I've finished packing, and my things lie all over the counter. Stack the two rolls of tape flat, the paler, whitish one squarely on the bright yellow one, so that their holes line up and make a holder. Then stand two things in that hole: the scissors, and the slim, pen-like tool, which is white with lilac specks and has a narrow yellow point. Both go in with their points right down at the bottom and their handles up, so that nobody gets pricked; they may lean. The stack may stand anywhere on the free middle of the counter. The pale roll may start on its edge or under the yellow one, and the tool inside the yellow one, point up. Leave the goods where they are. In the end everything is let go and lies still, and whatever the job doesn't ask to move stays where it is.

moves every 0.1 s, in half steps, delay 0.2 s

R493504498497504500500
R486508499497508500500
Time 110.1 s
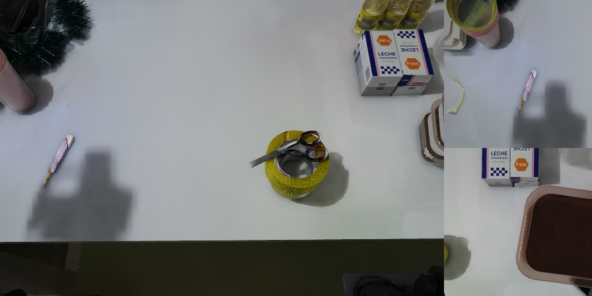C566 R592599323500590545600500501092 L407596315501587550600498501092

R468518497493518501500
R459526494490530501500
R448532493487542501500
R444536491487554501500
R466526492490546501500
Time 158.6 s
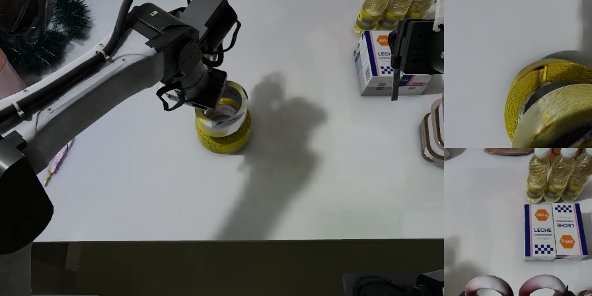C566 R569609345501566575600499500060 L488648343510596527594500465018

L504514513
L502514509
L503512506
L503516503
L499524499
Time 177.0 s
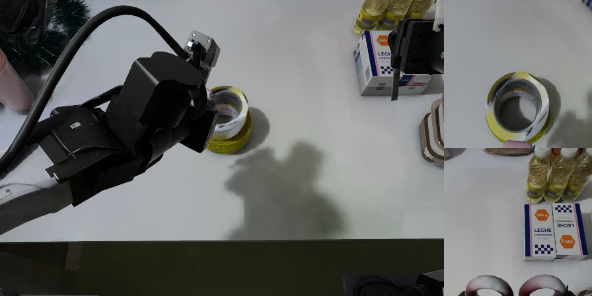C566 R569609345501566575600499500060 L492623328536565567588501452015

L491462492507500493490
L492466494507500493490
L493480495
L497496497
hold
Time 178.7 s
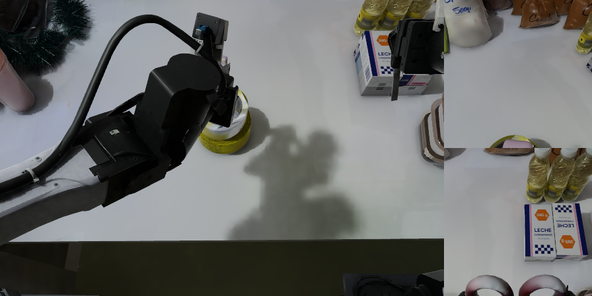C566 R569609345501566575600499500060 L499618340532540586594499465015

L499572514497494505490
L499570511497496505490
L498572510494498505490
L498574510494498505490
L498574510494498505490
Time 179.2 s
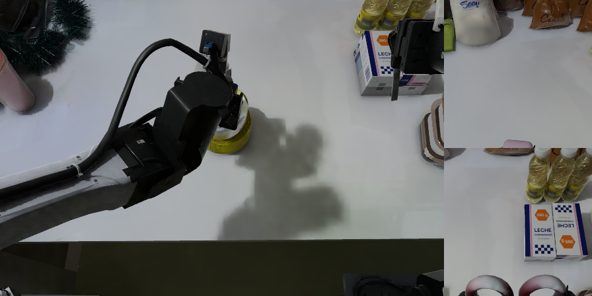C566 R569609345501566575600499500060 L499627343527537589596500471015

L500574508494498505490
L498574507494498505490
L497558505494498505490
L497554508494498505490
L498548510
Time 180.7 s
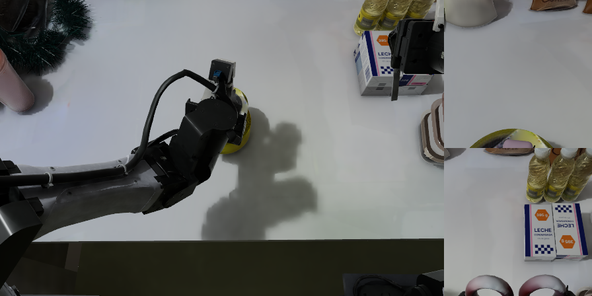C566 R569609345501566575600499500060 L501644345527537589596500471015

L496528504496500504490
L496528504494500505490
L497528505494500505490
L497524505
L497514505
L498504504
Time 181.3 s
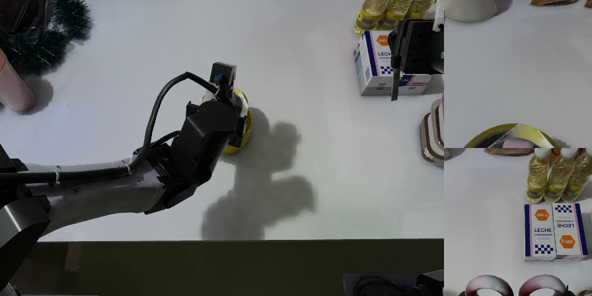C566 R569609345501566575600499500060 L501647345527538588596501471015

hold
L504498502
L504496502
L503496503
L503496503
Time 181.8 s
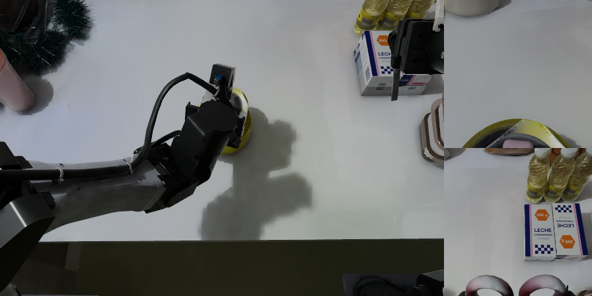C566 R569609345501566575600499500060 L501649345526540588596502471015

L503494503
L503494503
L503494503
L503494503
L501496501
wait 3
L500498500501500499518
L500498500501500499518
L500498500501500499514
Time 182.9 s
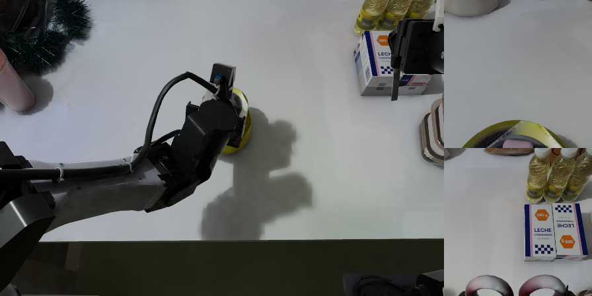C566 R569609345501566575600499500060 L501649345526540588596501470016

hold
hold
hold
hold
hold
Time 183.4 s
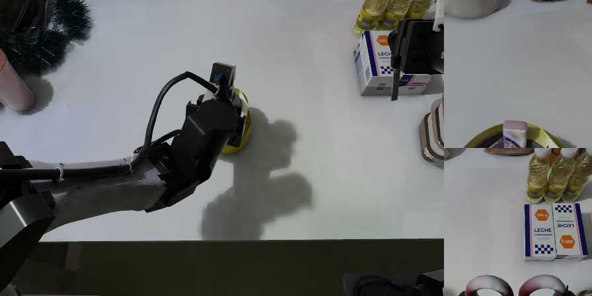C566 R569609345501566575600499500060 L501648346527539588596501470031

hold
L499504499
L499504499
L499504499
L499504499
L499504499
L499504499
L499504499
L499504499
L499504499
L499504499
hold
R485500495501498501490 L499482499
R467502490501496501490 L499460499
R443504481503492500490 L488434489499502501500
R429506475503492500490 L481396482502506496500
R439504477503496500490 L481382482506508489500
R442500477506498500490 L470392473506512489508
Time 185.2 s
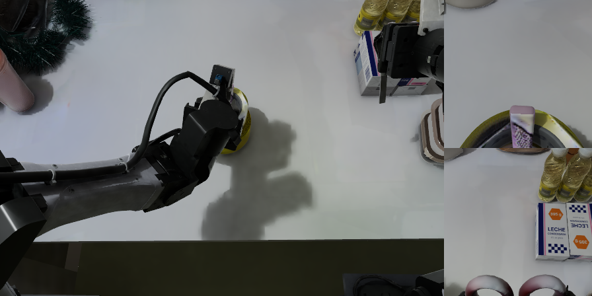C566 R562610344496566575600499506060 L499648344525545586595504470031

R439502477506498500490 L458424459502516496508
R431504474506498500490 L448446448496520501500
R454502482 L465456458497518500500
R456506483504502499490 L468452459499518499505
R448510484503500497490 L463456453497520500505
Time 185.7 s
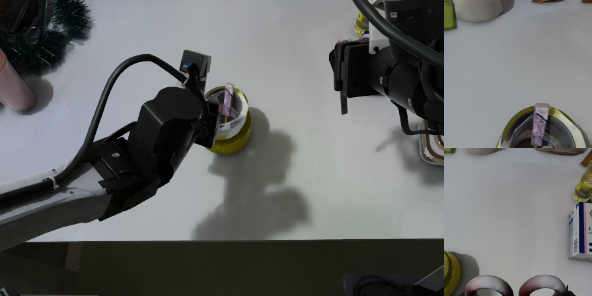C566 R545610338488565575599500516060 L490634338531544584594502465039

R432512481503498497490 L451452445497522500500
R452510489 L465452458500518497500
R451502490506502500490 L467454457501520499505
R442494490508500500490 L462464451499522501505
R426494483508496500490 L451458442497522503500
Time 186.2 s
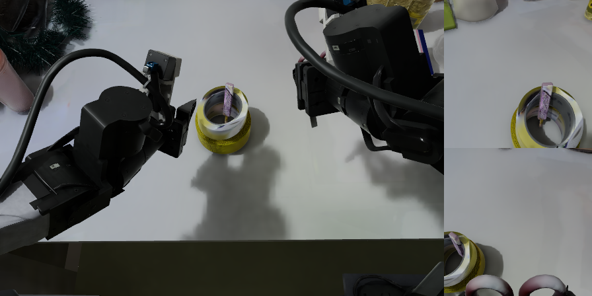C566 R532613334484565574598499522060 L482626330538547580590501457045

R447492491507500502490 L470456454500520497500
R448486493508500503490 L470456454500522497505
R440484492510500505490 L462466448497522500505
R423486486510496505490 L454456439499524501500
R447488491507500502490 L474458453503522497500
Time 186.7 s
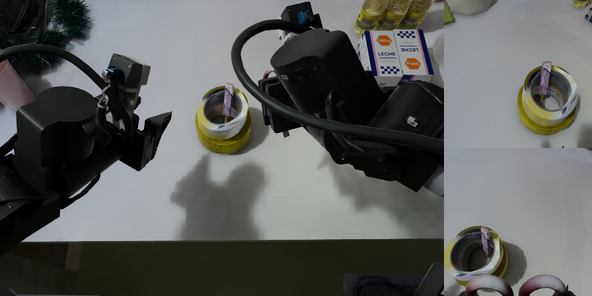C566 R519615329479564574596498529060 L472621322544551574586500449052

R461486495507502502490 L477456456503522497500
R467482500508504503490 L474460456500522500500
R466484498508502503490 L473450457504522499500
R469486498507502502490 L482434462509522495500
R479486500507504502490 L493438471512518495500
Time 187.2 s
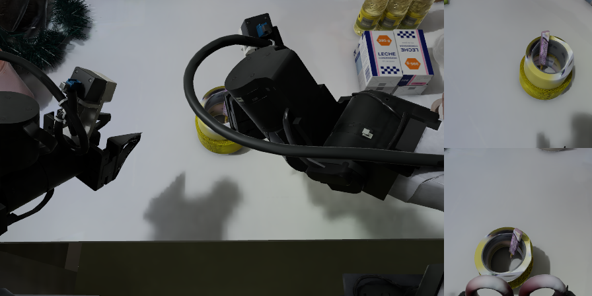C566 R508615326475563574594498533060 L462620314548558566581499442053

R487484504505504503490 L496444474512516495507
R494484505505506503490 L494450476509514495507
R495484507505506503490 L491450478509512495500
R495484507505504503490 L495448480509512495500
R497486505504504502490 L495452480510512496500
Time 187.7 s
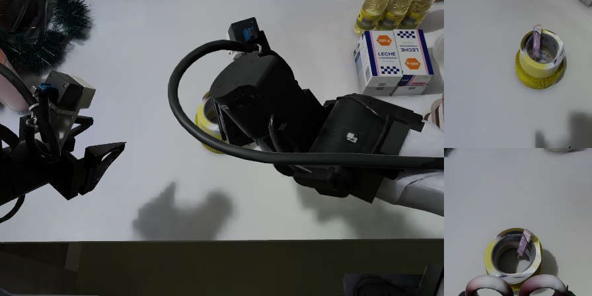C566 R505615325474562574594498534060 L458616309552558563578498437059

R497486505504504502490 L495452480510512496500
R497488505504504502490 L494452478510512496500
R500494503 L498454483510510496500
L504458486512508495500
L505462488510508496500
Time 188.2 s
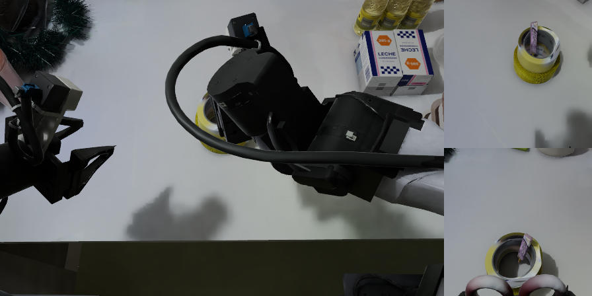C566 R504614326475561575594498533060 L455614307554559560575498434059

L503464489509506495500
L503464492509504495500
L503464492509504495500
L503470492507504496500
L502484493
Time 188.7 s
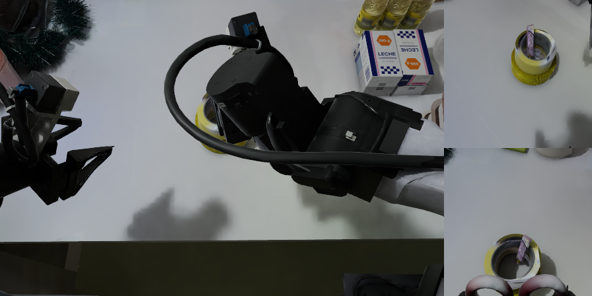C566 R505613326475560576595498532060 L455612307556557560574498433059

L500494497
hold
hold
hold
hold
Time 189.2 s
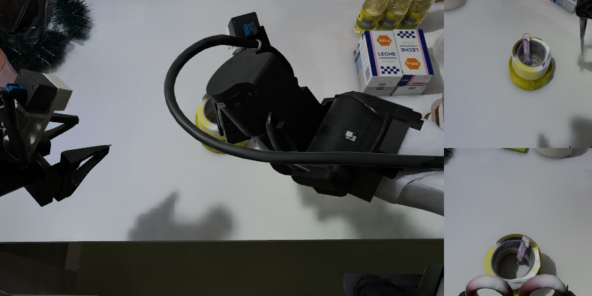C566 R505613326475560576595498532060 L456609306558554561573499431059

hold
R497502505507502502490
R494502511514504504490
R498512518524508503490
R504530523528510499490
R510538526534512496490
R513540529536514492490
R516556524531514486490
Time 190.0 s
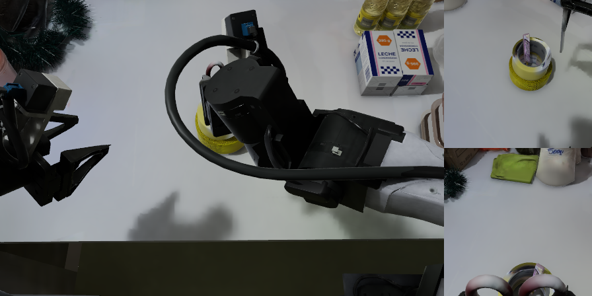C566 R499610331471543585595507529060 L456609306558554561573499432059

R517568519527514482490
R519576510515510478490
R520578504507506478490
R518574500500504482490
R516572497498502486490
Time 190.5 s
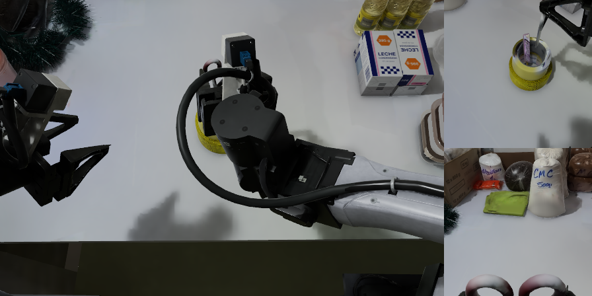C566 R498616336476522595597505523060 L456609306558554561573499432059

R514570495498500486490
R514572495496500487490
R514572495496500487490
R513572496496500487490
R513572496496500487490
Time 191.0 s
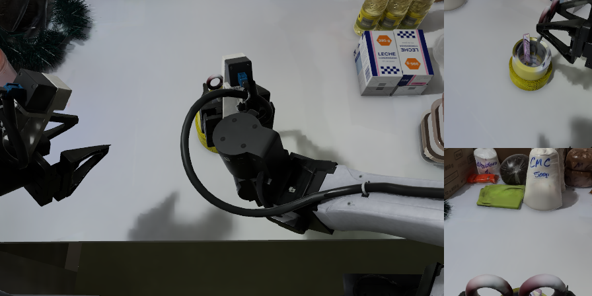C566 R499625336478522595597503522060 L456609306558554561573499432059

R513570496496500487490
R513554496498500489490
R513550496496500490490
R511546498496500490490
R513550499496500490490
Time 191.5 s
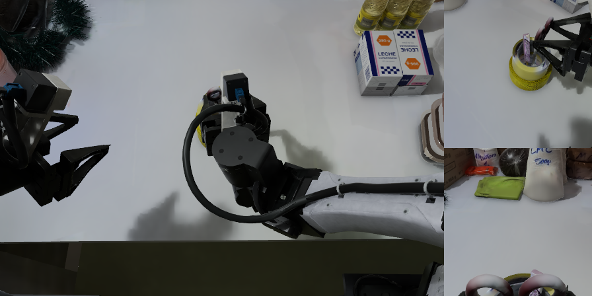C566 R499634336478522595597502522060 L456609306558554561573499432059

R514544498496500490490
R514540498496500490490
R513538499496500490490
R513540499496500490490
R514542501496500490490
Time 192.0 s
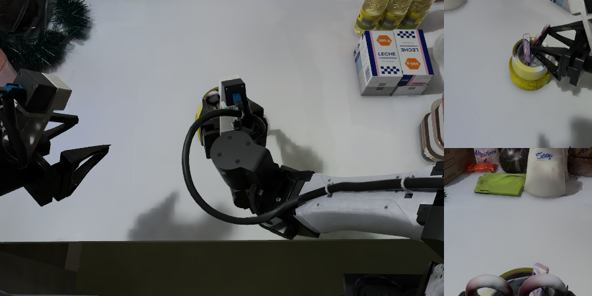C566 R498638337478522595597502522060 L456609306558554561573499432059

R514538501498500491490
R516532499496500490490
R516530497496500490490
R516526497496500490490
R517526498496500490490
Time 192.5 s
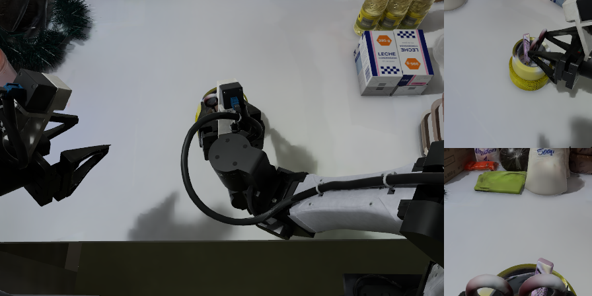C566 R497641337478522595597502522060 L456609306558554561573499432059

R519526497496500490490
R519526497496500490490
R513520496498500491490
R507512499497500494490
R504506502
R503504500
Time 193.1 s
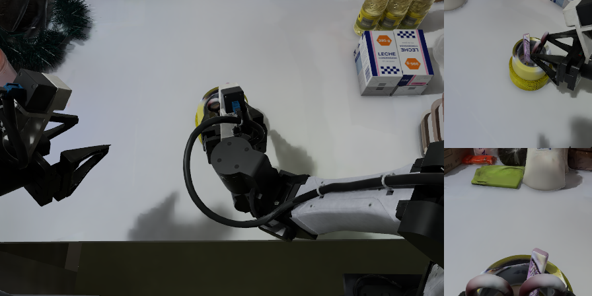C566 R499643336478524595597499522060 L456609306558554561573499432059

hold
hold
R501500501500500500523
R501500501500500500523
R500500500500500500518
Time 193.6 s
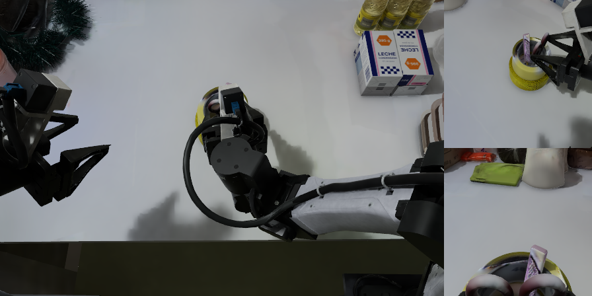C566 R499644336479524595597498522061 L456609306558554561573499432059

hold
hold
hold
hold
hold
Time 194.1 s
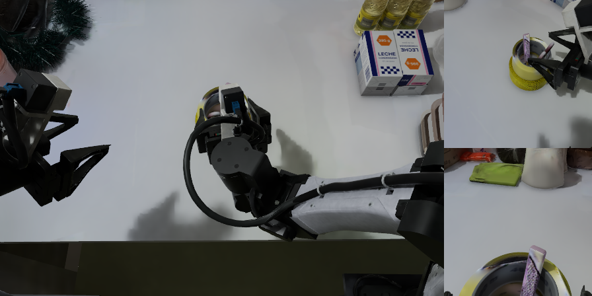C566 R499644337479524595597498522081 L456609306558554561573499432059

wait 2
R502478493
R502458487
R510422478498494504500
R513388472498490510500
R519388467491478511500
R520406466481468509500
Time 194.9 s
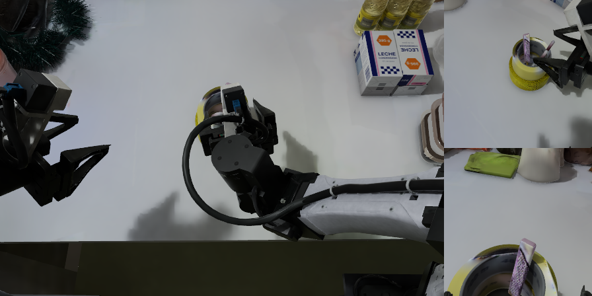C566 R502641335480530593597492523081 L456609306558554561573499432059

R520424466476460506506
R520430469474458507506
R512428468474454507506
R508422466476452506500
R500424467481454506500
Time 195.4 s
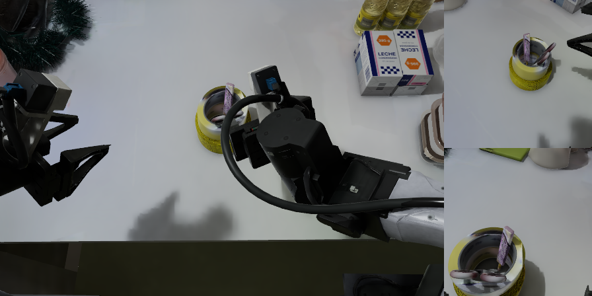C566 R513630328469548582591492540088 L456609306558554561573499432059

R495428470487458506500
R484442479495468507500
R481452488501478510500
R482462492504486510500
R488464495504492507500
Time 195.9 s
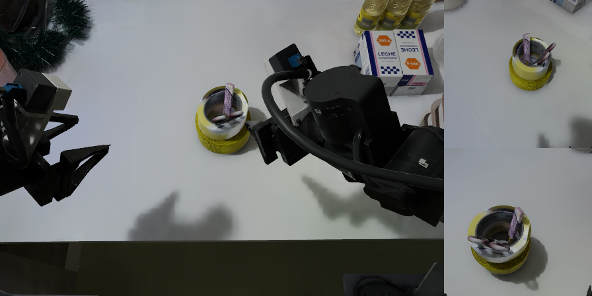C566 R517623323456560566582497558090 L456609306558554561573499432059

R490464498505496509500
R492462500505496509500
R493468501504498507500
R496478501504498504500
R499492501
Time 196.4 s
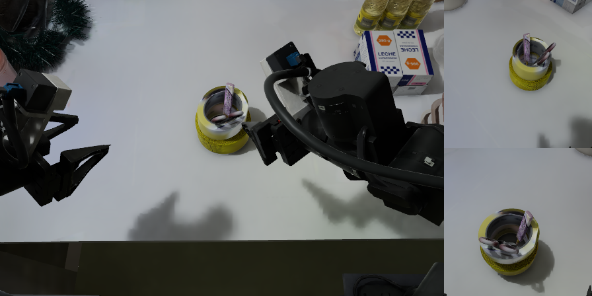C566 R516621322452559564579498561090 L456609306558554561573499432059

hold
hold
hold
hold
hold
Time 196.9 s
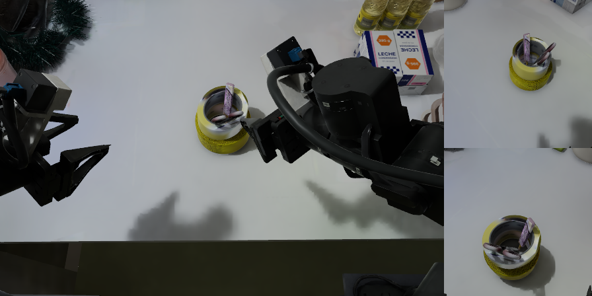C566 R515619322450558565579499562090 L456609306558554561573499432059

hold
hold
hold
hold
hold
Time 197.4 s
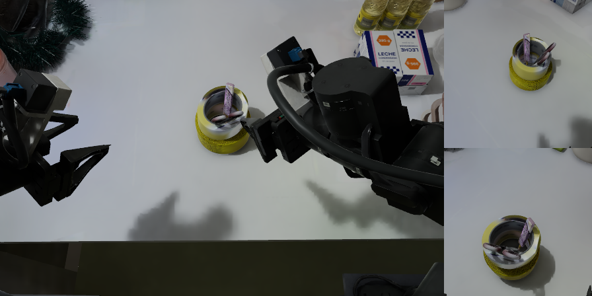C566 R515619322450558565579499562090 L456609306558554561573499432059

hold
hold
hold
hold
hold
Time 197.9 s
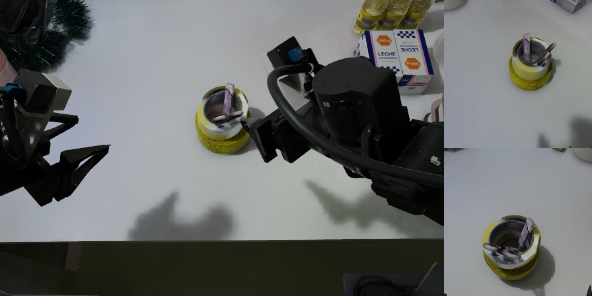C566 R515619322450558565579499562090 L456609306558554561573499432059

done
